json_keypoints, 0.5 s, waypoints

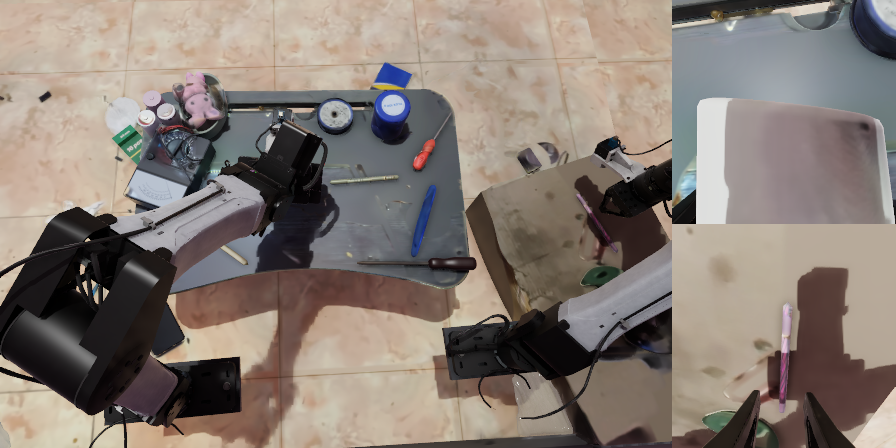R 243 -586 196, -2 0 -100, 35 -94 -1, 33. L 348 73 275, 50 -4 -86, -18 -98 -6, 94. Camera 64 30 966, 25 -6 -97, -12 -99 3
{"right": {"points": [245.3, -586.0, 315.8, 234.1, -561.3, 196.0, 252.4, -610.6, 195.6]}, "left": {"points": [287.4, 77.0, 379.0, 337.5, 16.8, 271.7, 357.8, 128.7, 278.9]}}

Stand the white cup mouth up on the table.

{"right": {"points": [245.2, -585.9, 315.8, 233.9, -561.3, 196.1, 252.1, -610.3, 195.7]}, "left": {"points": [264.1, 71.0, 353.7, 364.3, 7.4, 293.8, 372.8, 121.6, 296.2]}}
